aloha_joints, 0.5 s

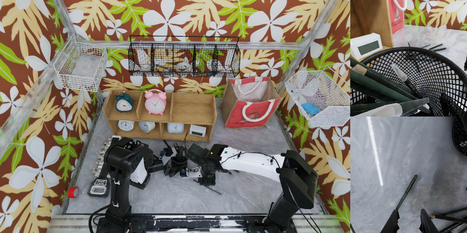R joints 56 100 67 -54 0 -33, 181 -40 52, 3 5 -100, 100 -2 3, 30. L joints -20 117 20 81 48 12, 282 66 47, 34 -92 -19, -94 -35 1, 83. Camera -124 97 872, 64 -1 -77, 0 -100 1
[-0.357, 2.049, 0.347, 1.414, 0.833, 0.212, 0.89, 0.970, 1.737, 1.176, -0.937, 0.008, -0.580, 0.32]

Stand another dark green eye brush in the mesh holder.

[-0.357, 2.049, 0.347, 1.414, 0.833, 0.212, 0.83, 0.986, 1.741, 1.203, -1.025, 0.019, -0.601, 0.32]
